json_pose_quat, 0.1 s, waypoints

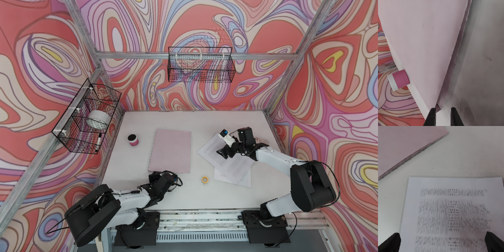R 350 -138 106, 48 52 -71, 74 -68 0, 88. L 223 250 24, 77 25 -59, -59 -8 -81, 16. Camera -115 72 873, 63 -2 -78, -2 -100 1
{"right": {"position": [0.350, -0.138, 0.106], "rotation": [0.154, -0.846, -0.371, -0.350], "gripper": 0.088}, "left": {"position": [0.223, 0.250, 0.024], "rotation": [0.381, -0.690, 0.563, -0.249], "gripper": 0.016}}

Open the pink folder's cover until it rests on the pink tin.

{"right": {"position": [0.351, -0.137, 0.105], "rotation": [0.153, -0.846, -0.374, -0.349]}, "left": {"position": [0.229, 0.250, 0.022], "rotation": [0.415, -0.694, 0.524, -0.268]}}
